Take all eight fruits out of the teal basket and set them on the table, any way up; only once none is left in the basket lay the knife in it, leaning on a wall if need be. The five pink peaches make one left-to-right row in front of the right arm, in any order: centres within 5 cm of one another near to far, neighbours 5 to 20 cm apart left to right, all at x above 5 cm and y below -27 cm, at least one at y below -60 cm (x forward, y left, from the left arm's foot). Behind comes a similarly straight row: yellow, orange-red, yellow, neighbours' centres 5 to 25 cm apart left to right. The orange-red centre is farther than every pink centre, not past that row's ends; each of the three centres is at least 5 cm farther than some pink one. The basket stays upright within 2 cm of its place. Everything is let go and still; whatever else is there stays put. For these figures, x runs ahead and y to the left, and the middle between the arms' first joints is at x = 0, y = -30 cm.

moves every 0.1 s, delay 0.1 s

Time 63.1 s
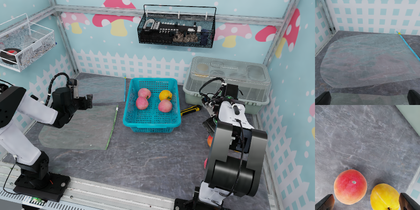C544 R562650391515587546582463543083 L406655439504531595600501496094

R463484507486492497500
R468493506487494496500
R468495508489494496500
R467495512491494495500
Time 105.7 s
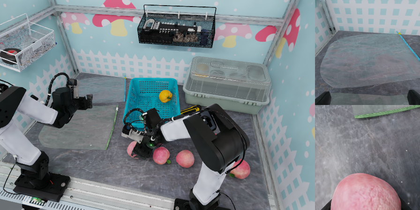C544 R476676371441579517529501596062 L406655439504531595600501496094

R499505499502497504500
R499504499502497504500
R499501498502497504525
R500498497502497504525
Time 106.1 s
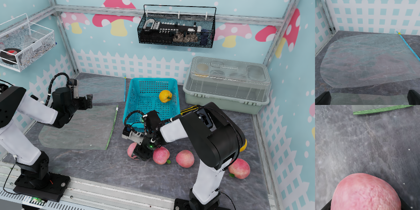C544 R476679372440578517528501596071 L406655439504531595600501496094

R500497497502498504515
R501497497501498503500
R501497496501498503500
R501497496501498503500
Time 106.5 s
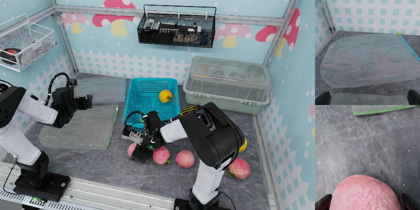C544 R475679372440578517528501596086 L406655439504531595600501496094

R500497497501498503500
R499495499501499503500
R498494501502499502500
R499495501
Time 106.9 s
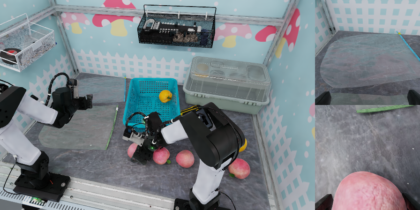C544 R476679371438577516526501596086 L406655439504531595600501496094

R500497500
hold
hold
hold
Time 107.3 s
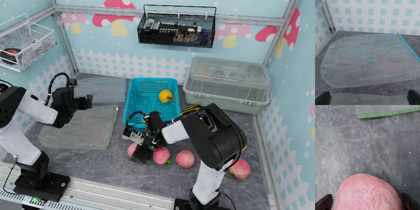C544 R475678371437576517526500597086 L406655439504531595600501496094

hold
R511482497
R521463494
R522443495501501496500
R517434495502500492500
R514439507501500487500
